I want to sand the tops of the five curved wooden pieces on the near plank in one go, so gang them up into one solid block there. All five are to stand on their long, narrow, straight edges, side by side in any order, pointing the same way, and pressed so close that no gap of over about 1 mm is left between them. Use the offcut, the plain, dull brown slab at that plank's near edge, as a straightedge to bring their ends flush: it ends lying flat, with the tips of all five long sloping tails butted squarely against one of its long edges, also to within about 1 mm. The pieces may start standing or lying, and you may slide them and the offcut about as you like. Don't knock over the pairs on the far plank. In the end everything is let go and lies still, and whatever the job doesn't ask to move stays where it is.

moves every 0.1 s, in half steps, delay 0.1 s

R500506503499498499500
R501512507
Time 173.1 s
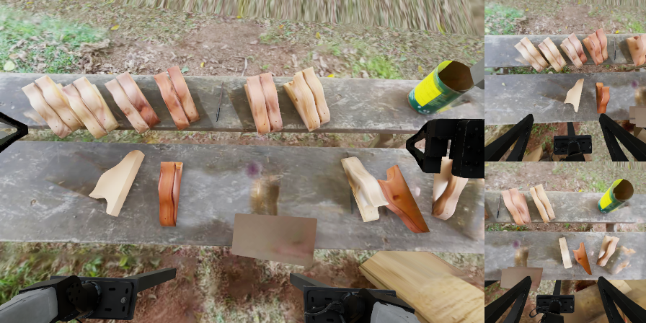C569 R572583288501589546600498500095 L403581296503588548600499495095

R501546516487492498493
R500578525479488498493
R500620537465482498487
R500646545458478497491
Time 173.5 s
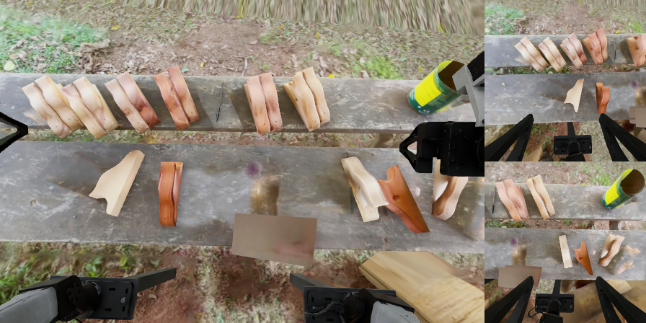C569 R572594291499593536600500504085 L403581296503588548600499495095

R498658547455474494487
R498658547455474494491
R498636541460476494489
R498618535466478494493
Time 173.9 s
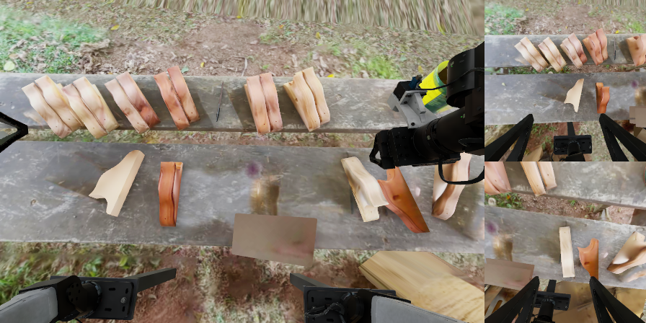C569 R571617297496599512599502514071 L403581296503588548600499495095

R500576520477482494495
R499546507486486494500
R500518497492492497500
R499510493493494499500
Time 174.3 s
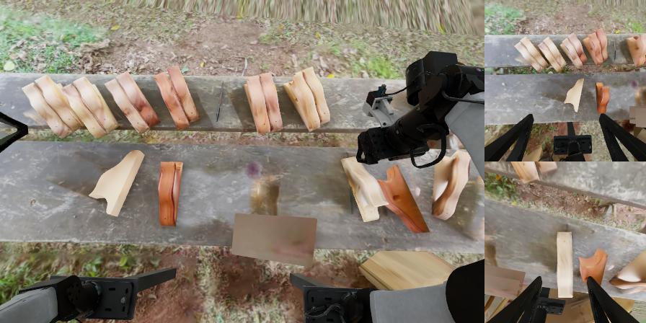C569 R571629301498600502598502520065 L403581296503588548600499495095

R496508490493496499500
R496508490492496500500
R496508490492496500500
R496508490492496500500
R496508490492496500500
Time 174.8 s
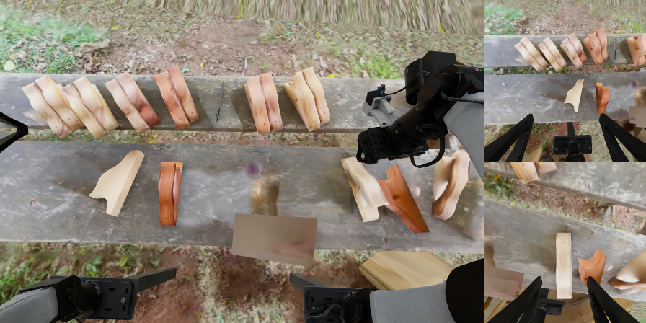C569 R571630302498600502598501521065 L403581296503588548600499495095

R496504490494496500500
R499500493
R500498494
hold
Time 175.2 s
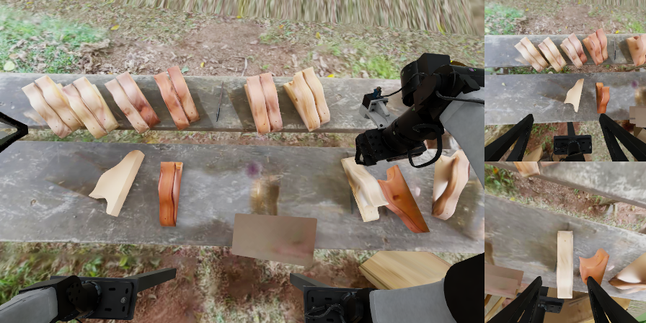C569 R571631301498600499597502523065 L403581296503588548600499495095

hold
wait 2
R501504507503502500500 L503504503500496500500
R501508513506500500500 L506508506501492501500
R503532514507500499500 L532536505497492500494
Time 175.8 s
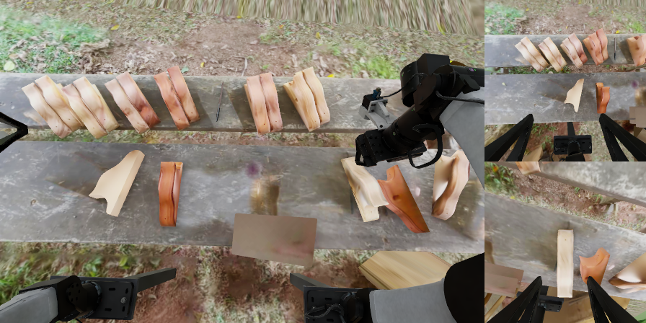C569 R571631301498600499597502523065 L402582296502588547600499496095

R503556514507500499500 L562560503494492500494
R501582510 L593586498493492499491
R501592513506500500500 L606596500493490499493
R501592516504500499500 L612602503493486499490
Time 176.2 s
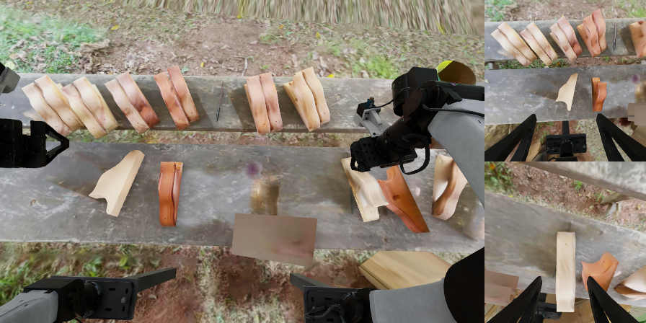C569 R571641299498600498597502523065 L418597294504592538600499492083

R501588516504500499500 L614602508494484497493
R503560517506500500500 L614606511493482499490
R503538517507502499500 L614616511490484498493
R503518517507502499500 L603606508490484501492
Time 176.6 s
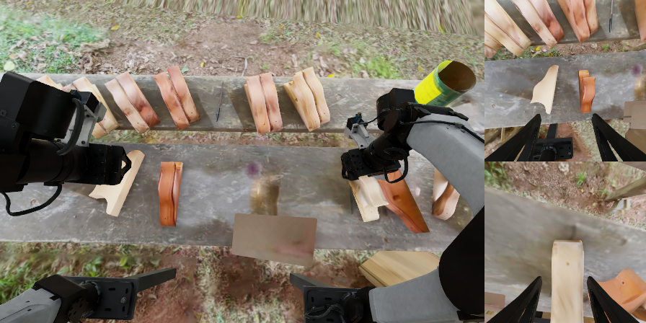C569 R571652299498600497597502523065 L438616292503596529600499491070

R501510513506502500500 L590594507493486501495
R501510507503502500490 L562560509497488500500
R500510503501502501490 L535536510500490500500
R500508503501502501484 L511514509503490500500
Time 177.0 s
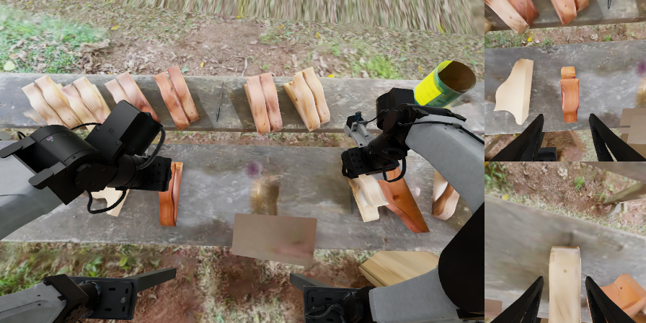C569 R571652300499600499597501523056 L451628292502597524600500493066

R499508501500502500489 L501506504501492501500
R500508500500500500460 L499506501
R500506497500500500460 L496506499
R499496493497500500467 L496506499
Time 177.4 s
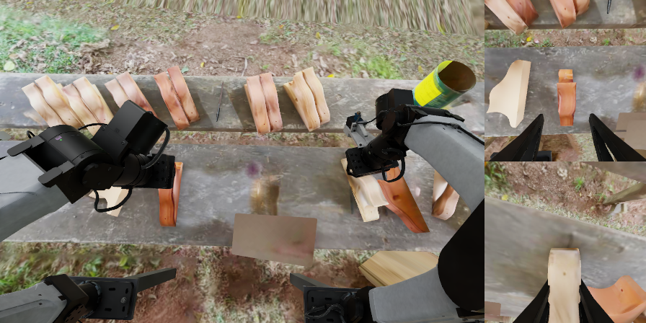C569 R571653301499600499597501523034 L451628293503597525600498496066

R497490486494500500467 L496506499
R499454484493502501467 L496506499
R497420483493500501490 L497504497
R497378491497500500490 L499502499
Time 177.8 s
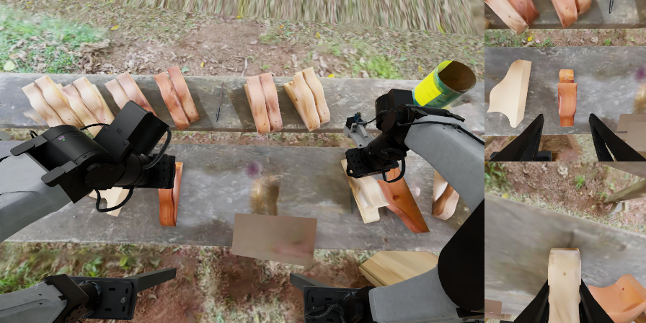C569 R571652299498600497597502523034 L451629293501597525600500497066

R501348504506500500490
R500356503508498500490
R497378494507494499490
R479422479501474499490
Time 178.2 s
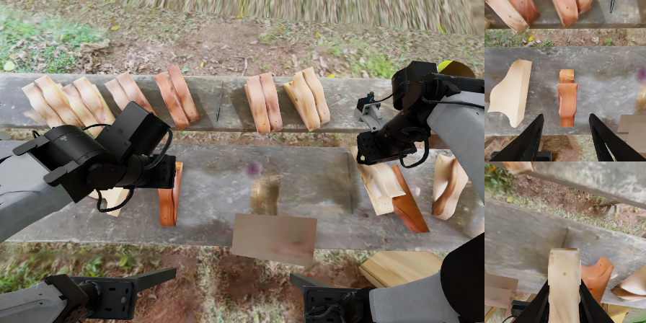C569 R571634303499600500597501524034 L451629293501597525600500497066

R462450473499456499490
R432462471500422500490
R410464471503398500490
R396468465503380500490
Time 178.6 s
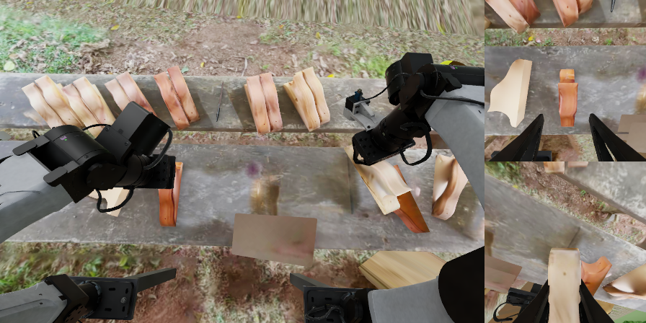C569 R563631300499600498586502552034 L451629292500597525600500497066

R390472462504370499490
R391474464504366499490
R394474464504366499490
R397474469506364500490
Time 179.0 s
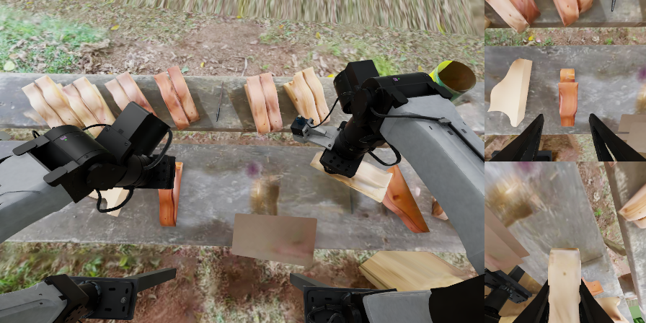C569 R543630296500600497535503594034 L451629292500597524600501497066

R398474468504364501490
R398474468504364501490
R396474471504364501490
R393474476504364501490
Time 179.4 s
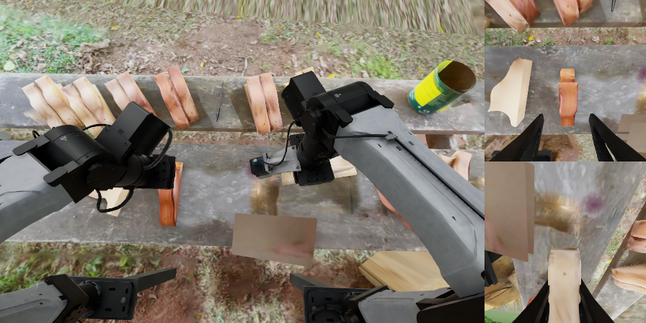C569 R528630291501600497475503597034 L451629292500597524600501497066

R391476481504366501490
R404480482503382500490
R417480481503396500490
R448478487503428500490
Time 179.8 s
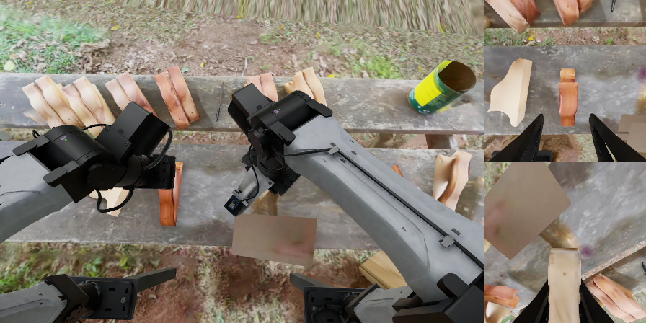C569 R508630288501600499418502557034 L451629292500597524600501497066

R470478493501452499490
R492480497501474499490
R500480500500486500490
R501480499500492500490
